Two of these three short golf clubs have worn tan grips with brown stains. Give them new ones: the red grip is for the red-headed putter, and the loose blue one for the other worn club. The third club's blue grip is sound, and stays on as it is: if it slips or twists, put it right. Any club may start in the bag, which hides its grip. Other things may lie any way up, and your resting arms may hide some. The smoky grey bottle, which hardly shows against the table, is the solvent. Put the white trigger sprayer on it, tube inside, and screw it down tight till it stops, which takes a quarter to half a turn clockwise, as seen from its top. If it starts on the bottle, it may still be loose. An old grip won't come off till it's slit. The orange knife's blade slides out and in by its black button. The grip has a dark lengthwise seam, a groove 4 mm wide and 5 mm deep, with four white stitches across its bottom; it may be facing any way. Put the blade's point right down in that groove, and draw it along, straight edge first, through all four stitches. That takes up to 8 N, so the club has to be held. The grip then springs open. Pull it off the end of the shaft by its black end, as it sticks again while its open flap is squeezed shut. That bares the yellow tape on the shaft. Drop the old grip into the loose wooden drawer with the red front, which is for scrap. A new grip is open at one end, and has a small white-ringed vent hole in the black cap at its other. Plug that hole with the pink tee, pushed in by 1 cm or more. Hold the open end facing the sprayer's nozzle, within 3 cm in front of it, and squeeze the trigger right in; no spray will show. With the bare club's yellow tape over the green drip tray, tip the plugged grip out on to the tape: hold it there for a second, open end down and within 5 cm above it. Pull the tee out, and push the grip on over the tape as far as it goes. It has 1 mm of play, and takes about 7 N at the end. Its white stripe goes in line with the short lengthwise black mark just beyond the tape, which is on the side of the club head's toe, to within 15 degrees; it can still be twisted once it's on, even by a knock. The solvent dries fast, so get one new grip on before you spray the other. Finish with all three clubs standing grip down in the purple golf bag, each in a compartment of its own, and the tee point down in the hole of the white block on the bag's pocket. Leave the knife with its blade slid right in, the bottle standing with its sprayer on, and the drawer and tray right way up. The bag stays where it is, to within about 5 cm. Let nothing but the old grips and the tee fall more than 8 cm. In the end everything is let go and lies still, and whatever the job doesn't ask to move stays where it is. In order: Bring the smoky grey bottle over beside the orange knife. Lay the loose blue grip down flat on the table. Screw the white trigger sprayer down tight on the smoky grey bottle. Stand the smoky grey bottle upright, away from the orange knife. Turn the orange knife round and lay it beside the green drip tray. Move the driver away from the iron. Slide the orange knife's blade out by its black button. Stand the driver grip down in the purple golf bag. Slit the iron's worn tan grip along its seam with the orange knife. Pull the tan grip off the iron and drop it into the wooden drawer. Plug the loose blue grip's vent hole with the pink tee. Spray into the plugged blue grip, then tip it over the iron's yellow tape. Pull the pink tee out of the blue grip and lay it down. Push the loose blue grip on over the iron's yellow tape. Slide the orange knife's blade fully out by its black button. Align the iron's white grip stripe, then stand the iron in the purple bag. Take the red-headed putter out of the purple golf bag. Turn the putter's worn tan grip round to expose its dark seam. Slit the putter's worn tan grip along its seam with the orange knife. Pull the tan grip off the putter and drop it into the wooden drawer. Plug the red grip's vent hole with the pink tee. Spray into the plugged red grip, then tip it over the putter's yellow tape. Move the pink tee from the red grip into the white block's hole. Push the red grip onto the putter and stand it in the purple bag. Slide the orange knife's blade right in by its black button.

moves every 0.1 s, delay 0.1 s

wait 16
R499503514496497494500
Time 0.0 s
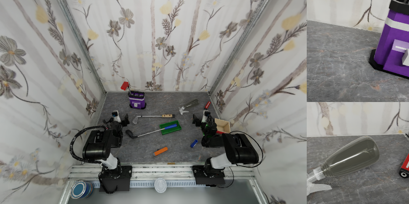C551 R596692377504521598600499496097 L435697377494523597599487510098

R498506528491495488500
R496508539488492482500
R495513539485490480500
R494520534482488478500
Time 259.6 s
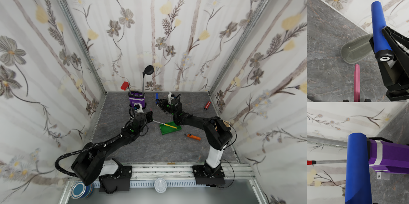C551 R507671396431516570528596506025 L498675370543534584569428493014

R480465499514494516490 L513480499507504495490
R481466497514494516490 L513480499507504495490
R484469497512495513490 L513481499506504495490
R485471497511495512490 L512482499506504496490
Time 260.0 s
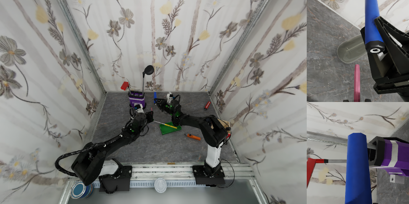C551 R504669397428505569519597513025 L499674369544532584569428492014

R486472497511495512490 L512482499506504496490
R487475497510495511490 L512482499506504496490
R487477496509495510490 L511482499506504496490
R489476496508496508490 L510482500506503496490
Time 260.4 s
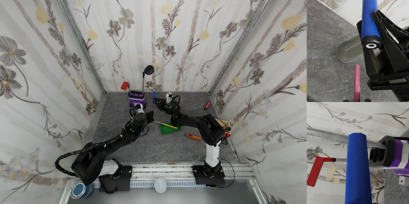C551 R502668397427499568514598517025 L499674369545532583569428491014

R491475496508496508490 L510482500506503496490
R492476496507496507490 L510482500506503496490
R492478497506497506490 L510482500506503496490
R492480497506497505490 L510482500506503496490
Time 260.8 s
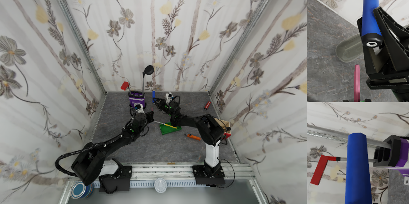C551 R502666397426496567512597519025 L499674369545532583569428491014

R492481497505497505490 L510482500506503496490
R492481497505497505490 L509484500505503496490
R492481497505497505490 L506487501504502497490
R492481497505497505490 L503491501503501498490
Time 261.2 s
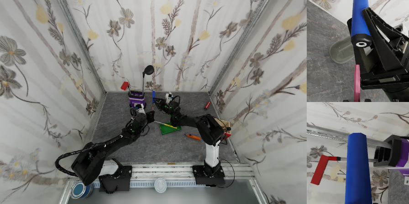C551 R502666397426496567512597519025 L501671369548528583567427487014

R492481497505497505490 L502493501
R494483497505497505490 L502494501
R496490498504498503490 L502495501
R499497499 L502496501
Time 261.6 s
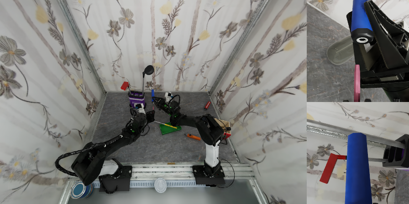C551 R500661396425490565508597523025 L501670369548527584566426486014

L502496500
L502496501
L502496501
L501496501
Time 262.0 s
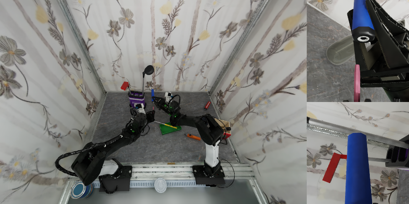C551 R500661396425490565507597524025 L501670369548527584566426486014

L501496501
L501496501
L501496501
L501496501
L501496501
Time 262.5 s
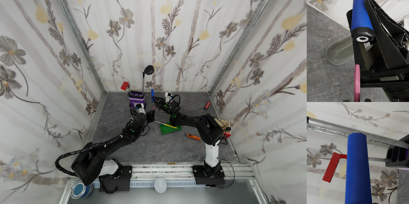C551 R500661396425489565507597524025 L501670369548526584566426485014

L501498500
hold
hold
hold
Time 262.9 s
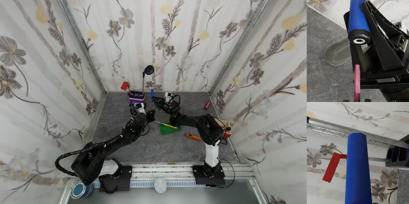C551 R500661396425489565507597524025 L502669369548526584566426485014

L500499503
L500498507499500500490
L500498507
L500499507
L498502507497501501490
L497503508497500502490
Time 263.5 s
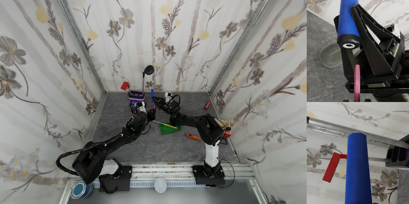C551 R500661396425489565507597524025 L503667371550524583564425483014

L495504507497500502490
L496507505497500502490
L495509505497499502490
L496508505497499502490
